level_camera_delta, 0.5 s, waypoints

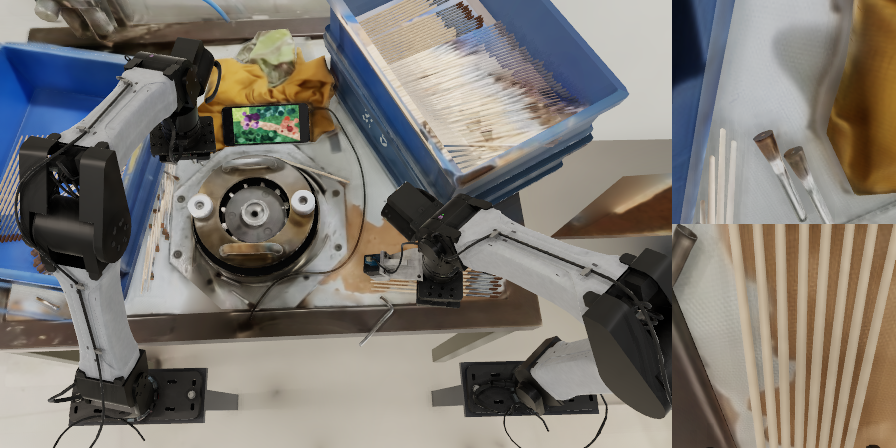R 167 850 203, 9 100 -3, 8 2 100, 67. L -266 845 426, -19 98 0, 97 19 16, 36. Camera 877, 0 94 34, 100 0 0

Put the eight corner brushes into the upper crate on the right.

R493515505502498503499 L508510511511505493499
